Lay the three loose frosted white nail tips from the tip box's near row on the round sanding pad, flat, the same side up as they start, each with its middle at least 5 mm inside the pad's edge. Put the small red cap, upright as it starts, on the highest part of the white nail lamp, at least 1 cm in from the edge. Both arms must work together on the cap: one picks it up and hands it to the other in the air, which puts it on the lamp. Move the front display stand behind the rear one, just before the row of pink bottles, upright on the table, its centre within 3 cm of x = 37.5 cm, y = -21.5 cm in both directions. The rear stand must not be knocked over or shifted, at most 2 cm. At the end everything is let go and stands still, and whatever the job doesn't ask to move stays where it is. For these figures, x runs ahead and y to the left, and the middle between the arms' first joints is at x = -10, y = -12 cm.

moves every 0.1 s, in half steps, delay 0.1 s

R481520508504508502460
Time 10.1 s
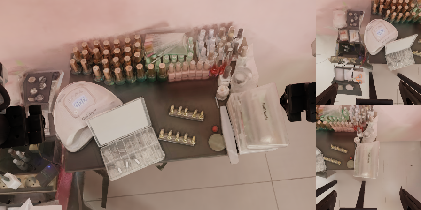C563 R569623319496586551599498511092 L431627308495589546599499511092

R460542517506516503460
R463542513506518503460
R465540509508526503471
R465540515512532501483
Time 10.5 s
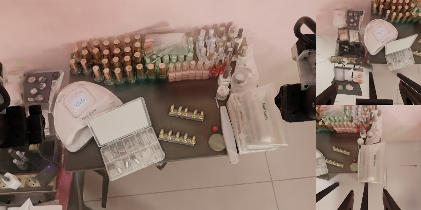C563 R562630322496586552600499509034 L431627308495589546599499511092

R461544515512532503500
R463550515512536503500
R464550517512538503500
R466546517514538503500
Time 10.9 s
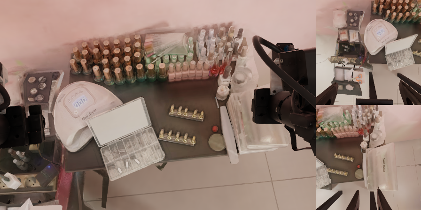C563 R553640325500583556600501498024 L431627308495589546599499511092

R468548519514538503500
R468554521514538501500
R470558524510538501500
R476566522510538501500
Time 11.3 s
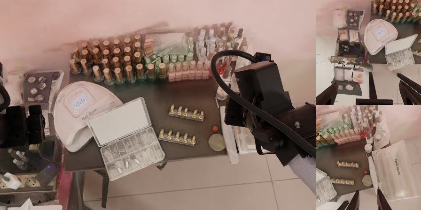C563 R544649329506580560599504485024 L431627308495589546599499511092

R480568522512536501500
R482568519512534501500
R491572515510526499500
R499576514506518497500
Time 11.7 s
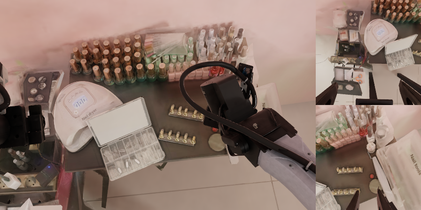C563 R538661332513577562596507472024 L431627308495589546599499511092

R503576510504512494500
R507580507503508494500
R510582505503506494500
R512582503501504494500
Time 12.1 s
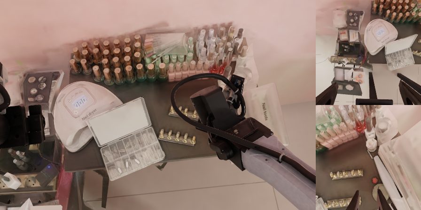C563 R537674334515576563594508468024 L431627308495589546599499511092

R516574503497504494500
R516562503497502494500
R516550505497502494500
R516542505497502494500
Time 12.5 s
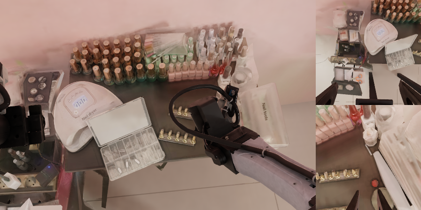C563 R537686335516577562594507467024 L431627308495589546599499511092

R514536505496502496500
R512528503
R510524503496500496500
R508522503
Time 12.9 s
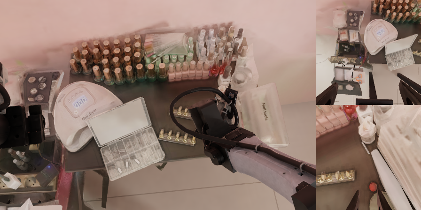C563 R538691335517578561594506466024 L431627308495589546599499511092

R508522505
R510520505498500496500
R512522503
R510516501
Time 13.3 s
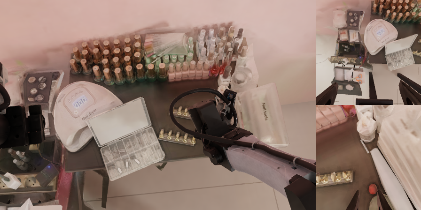C563 R539694336518578560594505466024 L431627308495589546599499511092

R508512501
R506506501
R506506501
R506504501
R506504501
R506504501
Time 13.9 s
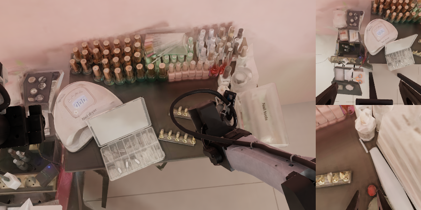C563 R539696336518578559594504466024 L431627308495589546599499511092

R506502501
R504502500
hold
hold
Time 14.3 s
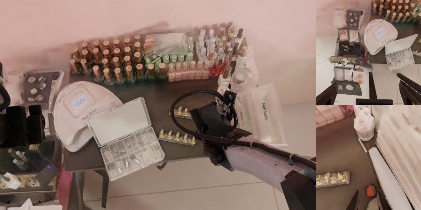C563 R540696336519578559594503466024 L431627308495589546599499511092

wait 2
R500506498496500500500
R500512498
R498512498494500497500
R498512496
R496512498494500499500
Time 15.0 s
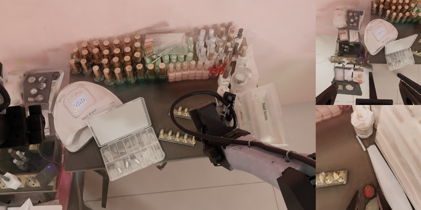C563 R540698335520579557594501466024 L431627308495589546599499511092

R496508498
R496508498
R494506499496500502500
R494506499
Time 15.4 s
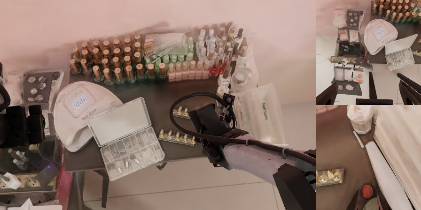C563 R540700335521580556594499466024 L431627308495589546599499511092

R494502501
R494496503
R492494503
R492494503
R492494503
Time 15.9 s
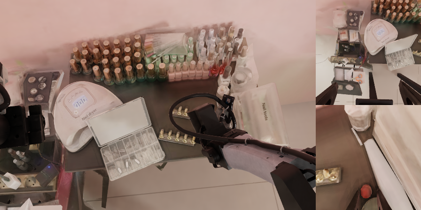C563 R541701334521581554594498466024 L431627308495589546599499511092

R491494507
R491492507
R491492507
R496496504
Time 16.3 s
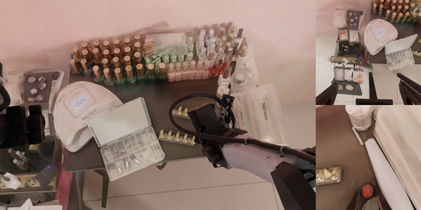C563 R540701334521582554594499466024 L431627308495589546599499511092

R498498502
R498498502
hold
R498498502502500500486
R500500500502500500486
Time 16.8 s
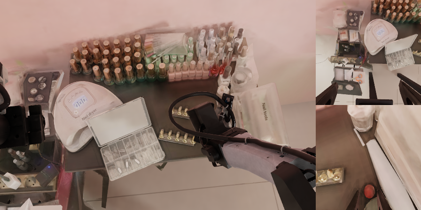C563 R540701335520582554594499466020 L431627308495589546599499511092

R500500498502500500494
R500500498500500500495
R502502498500500498495
R502502498500500498495
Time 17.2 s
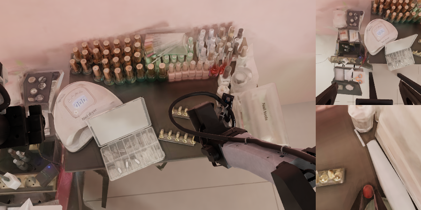C563 R540701335520581555594500466016 L431627308495589546599499511092

R502502498500500498505
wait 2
R504502498
R504502498
R504502496
R502502496
R502502496
R502502496
R502502496
hold
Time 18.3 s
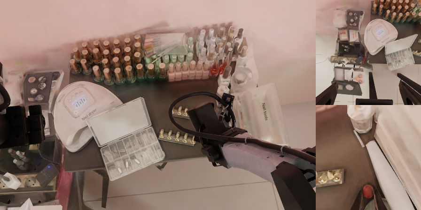C563 R540701335521581555594499466016 L431627308495589546599499511092

hold
hold
R500496502502500502500 L510508503499500492460
R500490502 L520518504495502484460
R497478506508500503500 L530526507494502475460
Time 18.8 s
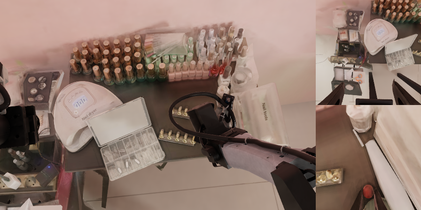C563 R540701335521581555594499466016 L432627308496589546599498511062

R495464510512498505500 L535528509494504471470
R489440513516490505500 L537528509495504469482
R483420517520482506500 L539526509497504468495
R473418510516468501500 L539526509497502468500
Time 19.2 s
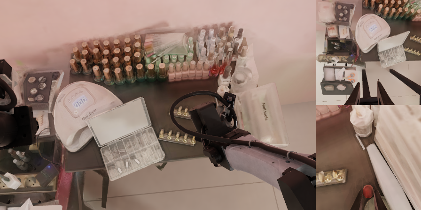C563 R540696335519579559594502467016 L436632308508590542599487509023

R466428501510456497500 L537524511497502468500
R460440495504446494500 L535522513497502468500
R457450488501440494500 L535522513497502468500
R453456486499436494500 L535522513497500468500
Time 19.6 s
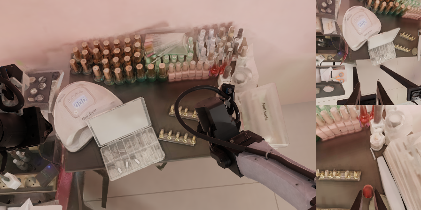C563 R536685337508574567599503484016 L442637309522590538596473508023

R449460484499436494500 L535520513497500468500
R447466485502436498500 L533520513497500468500
R447466487506436503500 L533520513497500468500
R447468487507436509500 L535520513497500468500
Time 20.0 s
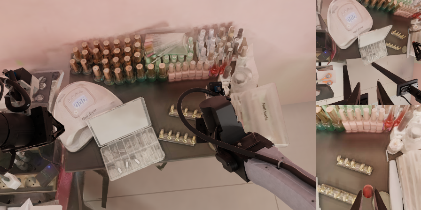C563 R530680335491574567599500513016 L447641310535587535591460509023

R445472485507436511500 L535520513497500468500
R441474483507436513500 L535520513497500466500
R435474480507436515500 L535520511497502466500
R432474478509436517500 L535518511497502466500
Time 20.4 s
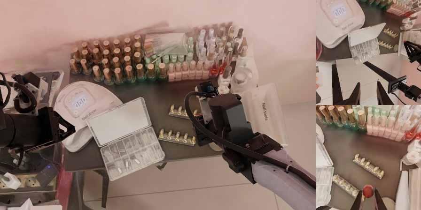C563 R524677334471572564592502539016 L451646311547583532585448510023

R430474476509436517500 L535516513497502466500
R432478474509434517500 L535516513497502466500
R434482474509434517500 L537516511497502466500
R434484476509434517500 L537516511497502466500
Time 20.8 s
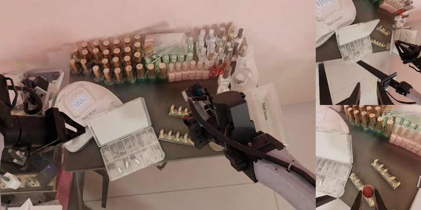C563 R516675331450567555578506563016 L456650312559576528577437511023

R434482476508434519500 L539516511497502466500
R433472480510436521500 L539516511497502466500
R433462486512436521500 L541514512495502465500
R433458488514436523500 L543512512495502465500
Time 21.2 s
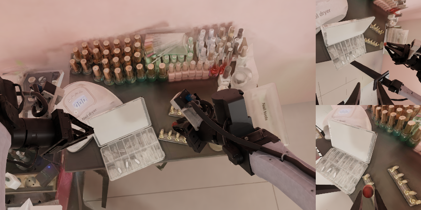C563 R508676328433563539557510582016 L460655314569568526567427513023

R435460484514434523500 L541512512495502465500
R439464481512434523500 L541512510495502465500
R439464481514436523500 L541512510495502465500
R441460483516436525500 L549516512496500474500
